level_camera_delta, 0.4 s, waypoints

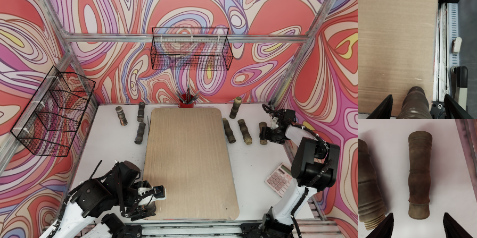R 476 829 551, 2 90 44, 97 9 -23, 67. L -92 705 185, 59 81 6, 10 0 -100, 66. Camera 894, 0 78 63, 100 -1 0

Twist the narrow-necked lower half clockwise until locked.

R500500500500500500499 L494495510500453500501
